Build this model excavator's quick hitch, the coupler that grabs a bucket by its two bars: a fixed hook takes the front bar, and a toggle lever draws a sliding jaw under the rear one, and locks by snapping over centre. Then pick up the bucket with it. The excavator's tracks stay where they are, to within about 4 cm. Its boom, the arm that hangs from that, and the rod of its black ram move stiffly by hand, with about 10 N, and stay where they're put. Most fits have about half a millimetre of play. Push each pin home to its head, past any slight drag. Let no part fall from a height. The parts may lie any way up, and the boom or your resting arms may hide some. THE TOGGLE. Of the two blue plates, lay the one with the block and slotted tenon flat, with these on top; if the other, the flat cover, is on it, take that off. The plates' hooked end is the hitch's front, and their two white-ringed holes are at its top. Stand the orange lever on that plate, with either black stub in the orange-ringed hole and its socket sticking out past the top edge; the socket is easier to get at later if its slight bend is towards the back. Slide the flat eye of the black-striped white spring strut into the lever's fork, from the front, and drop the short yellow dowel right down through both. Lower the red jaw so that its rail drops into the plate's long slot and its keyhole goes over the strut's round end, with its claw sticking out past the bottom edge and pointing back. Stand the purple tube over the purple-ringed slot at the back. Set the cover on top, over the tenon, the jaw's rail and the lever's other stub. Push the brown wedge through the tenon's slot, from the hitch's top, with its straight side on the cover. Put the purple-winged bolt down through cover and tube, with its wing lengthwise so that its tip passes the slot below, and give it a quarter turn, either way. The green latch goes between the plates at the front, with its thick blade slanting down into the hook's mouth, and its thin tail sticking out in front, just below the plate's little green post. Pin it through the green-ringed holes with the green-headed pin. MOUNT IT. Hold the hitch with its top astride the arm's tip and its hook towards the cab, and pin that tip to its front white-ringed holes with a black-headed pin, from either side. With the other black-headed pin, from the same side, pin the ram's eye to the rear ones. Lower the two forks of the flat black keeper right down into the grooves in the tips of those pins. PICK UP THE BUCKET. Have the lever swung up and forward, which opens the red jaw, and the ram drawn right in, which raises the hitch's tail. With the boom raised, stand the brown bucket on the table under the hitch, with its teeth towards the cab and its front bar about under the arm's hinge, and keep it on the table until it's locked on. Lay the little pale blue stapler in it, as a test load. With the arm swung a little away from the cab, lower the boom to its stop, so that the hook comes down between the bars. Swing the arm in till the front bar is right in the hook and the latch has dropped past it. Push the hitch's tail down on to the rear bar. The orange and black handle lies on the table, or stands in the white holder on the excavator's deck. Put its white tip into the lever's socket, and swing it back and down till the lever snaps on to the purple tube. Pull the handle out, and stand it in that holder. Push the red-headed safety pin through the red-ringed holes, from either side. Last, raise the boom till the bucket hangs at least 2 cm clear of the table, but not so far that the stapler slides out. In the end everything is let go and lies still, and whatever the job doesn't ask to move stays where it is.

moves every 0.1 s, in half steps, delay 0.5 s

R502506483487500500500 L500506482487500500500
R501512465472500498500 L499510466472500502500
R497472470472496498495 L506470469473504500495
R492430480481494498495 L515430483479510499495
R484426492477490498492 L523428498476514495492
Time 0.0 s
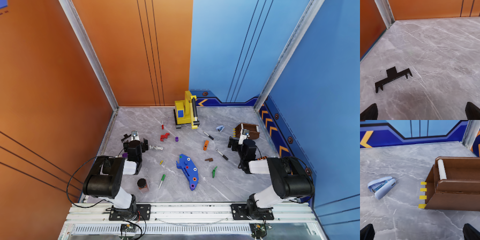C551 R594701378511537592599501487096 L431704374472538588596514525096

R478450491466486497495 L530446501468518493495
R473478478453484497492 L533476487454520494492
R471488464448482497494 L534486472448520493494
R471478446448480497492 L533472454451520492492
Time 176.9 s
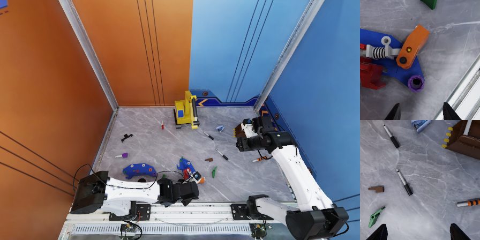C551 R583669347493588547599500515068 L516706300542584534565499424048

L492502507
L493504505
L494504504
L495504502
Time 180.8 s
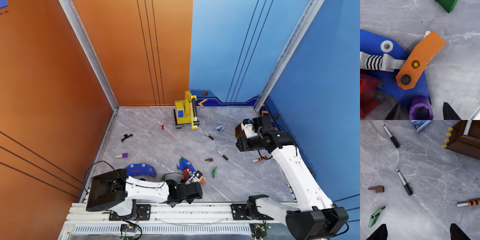C551 R583669347493588547599500515068 L520715305539583541572500431048

hold
hold
L500500500500500500495
L500500500500500500495
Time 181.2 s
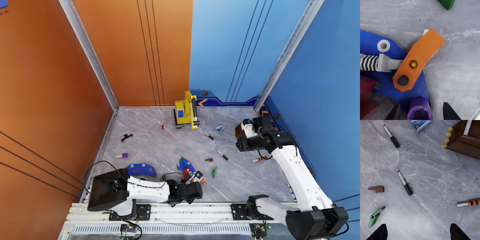C551 R583669347493588547599500515068 L520716305539583540571500430048

L500500500500500500492
L500500500500500500492
L500500500500500500492
L500500500500500500492
L500500500500500500492
L500500500500500500492
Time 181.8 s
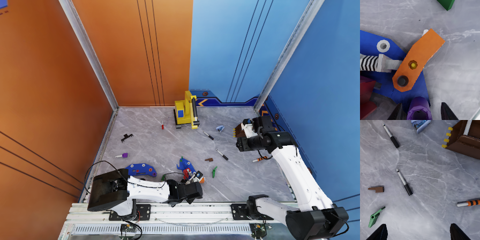C551 R583669347493588547599500515068 L520716305539583540571500430042

L500500500500500500492
L500500500500500500492
L500500500500500500492
L500500500500500500495
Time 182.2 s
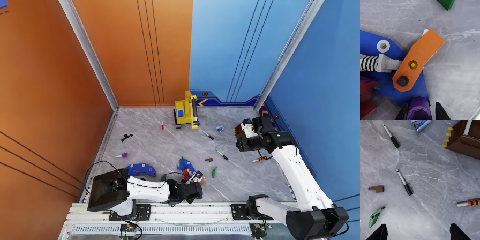C551 R583669347493588547599500515068 L520716305539583540571500430030

L500500500500500500495
L500500500500500500506
hold
hold
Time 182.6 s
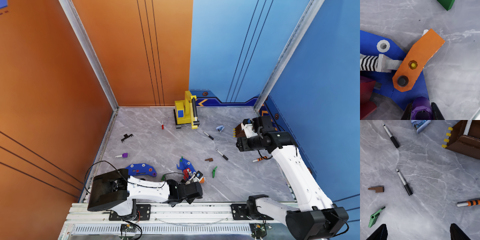C551 R583669347493588547599500515068 L520716305539583540571500430022

hold
L497500501
L496500500
L493500501
L490500502
L490500502
L491500500
L489500499
L489500499
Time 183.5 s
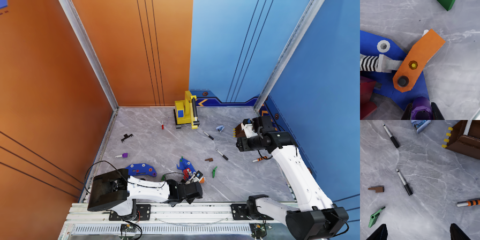C551 R583669347493588547599500515068 L520716305539583540571500430022

L491500500
L494500499
L496500498
L496500498
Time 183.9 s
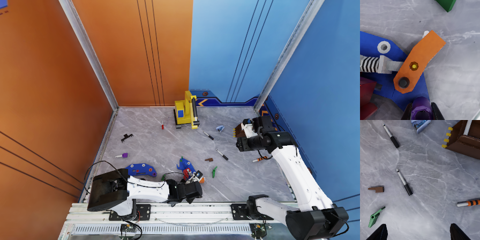C551 R583669347493588547599500515068 L520716306540583540571499430022

hold
hold
hold
hold
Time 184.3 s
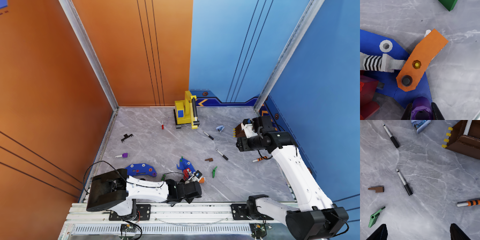C551 R583669347493588547599500515068 L520716306540583540571499430022

hold
L501500498500500500526
L501500498500500500526
L503498499500500500516
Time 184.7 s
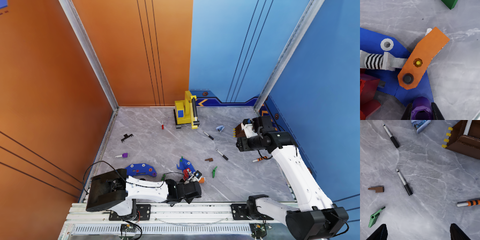C551 R583669347493588547599500515068 L519716306539583540571500430022

L506496501
L506496501
L506496501
L499494497500498500500
L491492496
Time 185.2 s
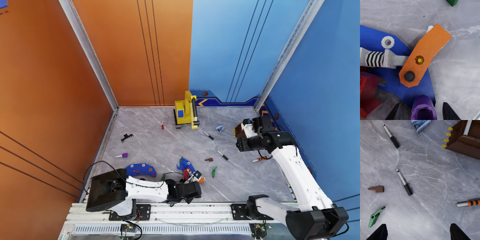C551 R583669347493588547599500515068 L518717306538584539571500430047

L480480490500498504500
L471468486499496506500
L483452485500498500500
L499440488501498494500
L508450497503496493500
L511468501503496495500
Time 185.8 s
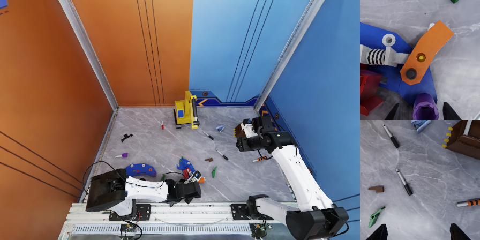C551 R583669347493588547599500515068 L517717305537584539571501430048

L505486503
L502490505
L505488504504496497500
L506488505502496496500
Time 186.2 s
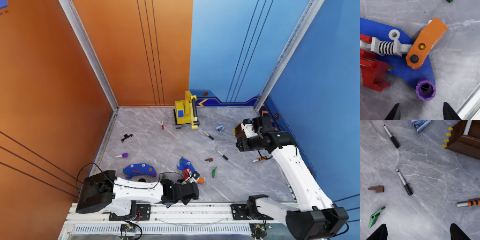C551 R583669347493588547599500515068 L515711303538584538570501429048

L506488505502496496500
L507490503
L503494504
hold
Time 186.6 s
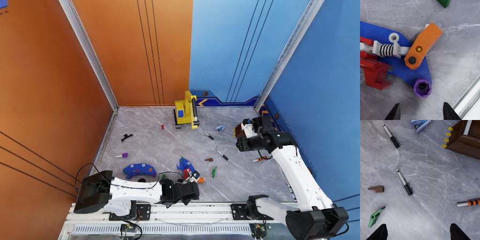C551 R583669347493588547599500515068 L515709302538584538570500429048

hold
hold
R494506499496506505495 L496500505499498502500
R489512499492512512495 L490500511496496503500
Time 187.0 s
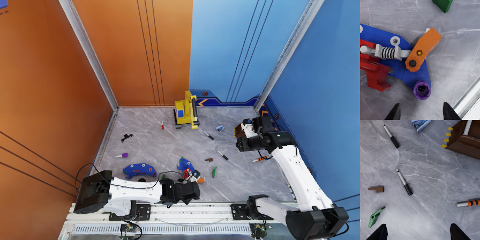C551 R583669347493588547599500515068 L516708303539583539572500430048

R475528497481522522490 L478492532494486504500
R464546496468528529493 L472484549490480502500
R446566492454538536490 L456470572487470500500
R433578488445544540494 L447462583483464498500
R426580478437552539491 L432456587482460496500
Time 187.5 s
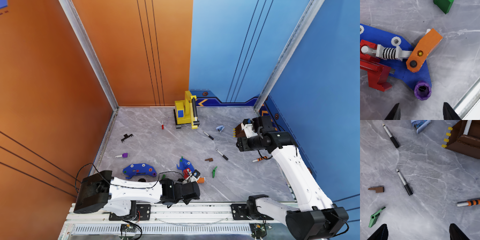C551 R583669347493588547599500514065 L516708303538583540572500430048

R424580473434556535493 L424456585480458495500
R427578463429560528490 L412456577482462496500
R427574458429564523493 L406456570482466496500
R431568454429562515490 L399454558485476499500
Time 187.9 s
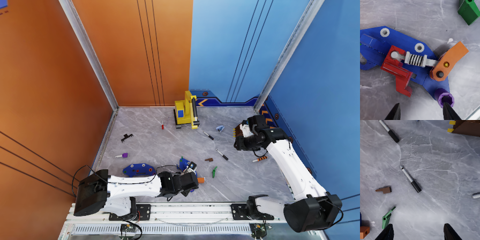C551 R579676347489593535599513499053 L511704313532585542581499441048

R437562452429560508493 L396454550486484502500
R446552454438550504494 L393452537489496508500
R457542455446542501500 L390452529491502509500
R469524463461530499500 L388452515492508512500
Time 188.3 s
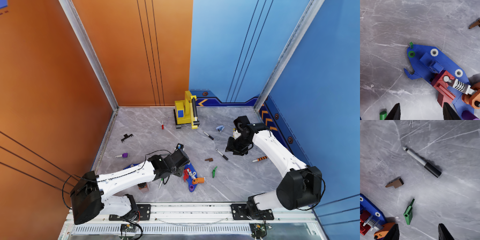C551 R569690345481598508592521468041 L498695330523586545594493466048

R478514467468520498500 L388452506494512513500
R485506471476510499500 L393452495495512511500
R490502475480506499500 L400454492497512510500
R493498477484504501500 L417460487498510508500
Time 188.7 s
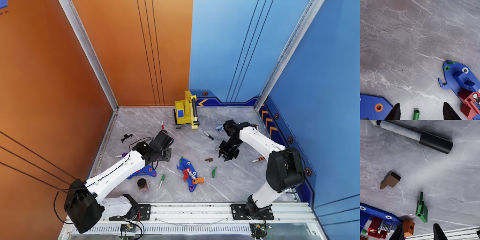C551 R561702341477596485580510440032 L480686342515588546598492483048

R493498477485502499500 L435466487499510506500
R493498477485500499500 L461476488499510502500
R495498478485500499500 L477484493500508500500
R496498480487500500500 L494492495499510497500
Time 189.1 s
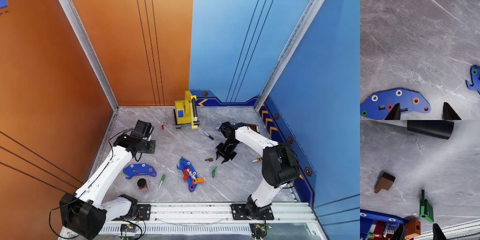C551 R559705339475594478574503432031 L460677346507588546599498489048

R498498486491500500500 L504496497500510496500
R500498491 L507496499502508496500
R500498496 L509496500502508496500
L508496502502506496500
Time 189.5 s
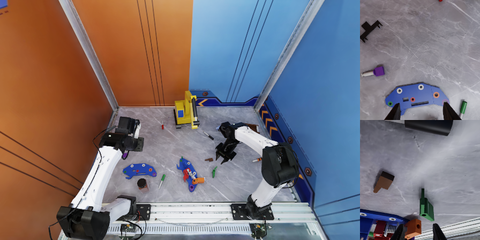C551 R558705339475594477573503432031 L448671346503588547600502491048

L508496502502506496500
L506496501502506496500
L505496503
L504496502
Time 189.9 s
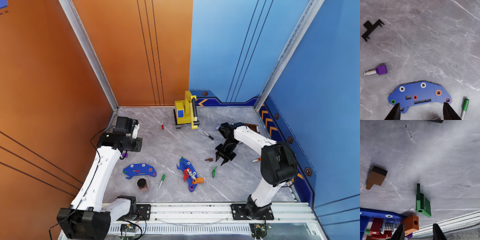C551 R558704336475593472573499432031 L446671345503589546600502490048

L501498503
hold
hold
hold
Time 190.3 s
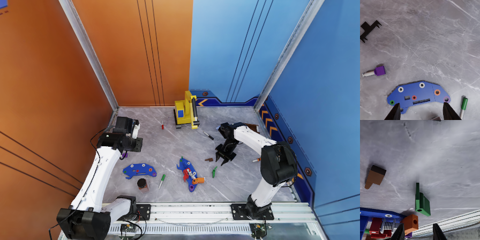C551 R558704336475593471573499432031 L447671345504589546599501488048

hold
R494512508504502502500
R487522514509502504500
R483540503507502503500
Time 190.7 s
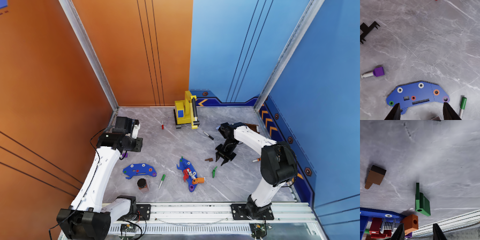C551 R558704336475593472573499432031 L447670345506588546599500487048

R484556488502500501500
R485558480
R486552487
R492542489499502502500
R495534487497502501500
R499524488
R500518491
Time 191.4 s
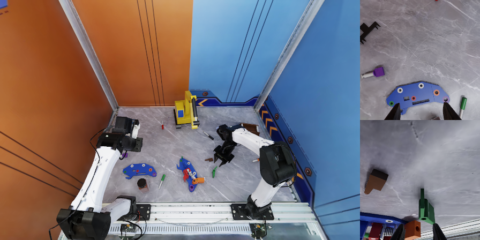C551 R555709335475593473573500432031 L447670345506588547599500487048

R501514494
R501512494
R502512492
R502512492
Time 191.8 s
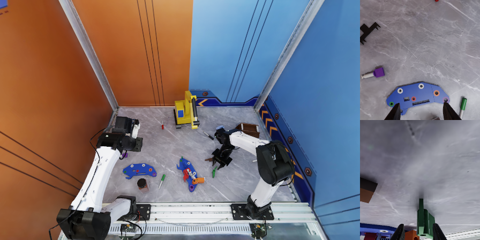C551 R554714334475593473574500432031 L447670345506588547599500487048

R502510492
R502506496
hold
hold
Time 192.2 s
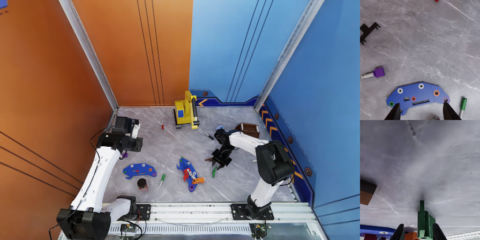C551 R554715334475593473573500432031 L447670345506588547599500487048

hold
hold
R501500498500500500469
R501500498500500500469
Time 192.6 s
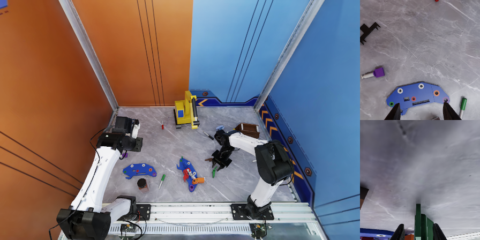C551 R554716333475593472573499432031 L447670345506588547599500487048

R500500500500500500488
hold
hold
hold
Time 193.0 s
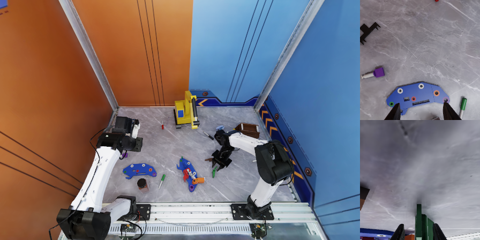C551 R554716333475593472573499432022 L447670345506588547599500487048

R503482495497496501496 L514500507503502493506
R503466488496494500496 L530498517507506486506
R487454496508472515496 L559502526510514469509
R467444509522452528496 L583508531511520459506
R452444512534432541496 L613518528509528444510
R443448508539422548496 L637518524509536435507
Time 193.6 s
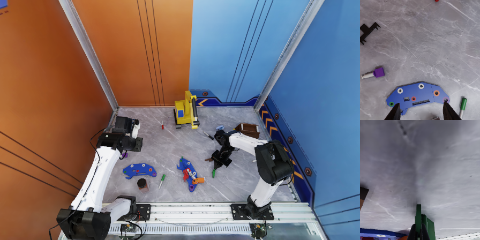C551 R554716333475593472573499432004 L447670345506588547599500487049

R441452503543416549496 L650516510507544430509
R440456505546412551496 L653510500504548427506
R437456505550412553496 L650502483502552426509
R438456504552410554496 L645496470500556427507
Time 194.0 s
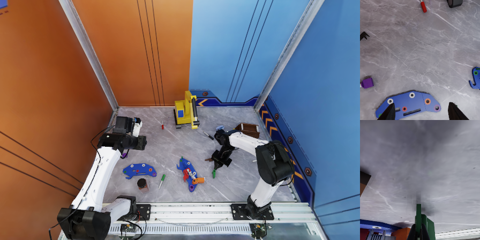C551 R553713332473592470581505441005 L453670349518584551598490482061

R437454501554412555496 L633490449497560428510
R439452497554412555496 L625484434496562429506
R438450495555412555496 L605486420494562435509
R439450493556414558496 L590488410491562440506
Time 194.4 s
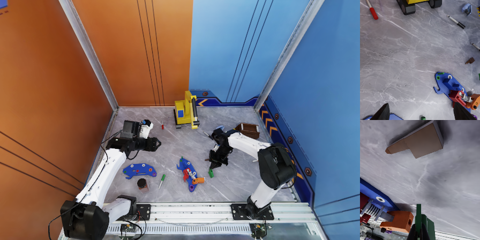C551 R545709330465590472593529478005 L472674350551572547586462465072

R440446496560416560496 L567492417490554451505
R442440496561418563496 L551494422490546460500
R445434500565422564496 L534496439491536472500
R445430503566426565496 L523500451492526480500
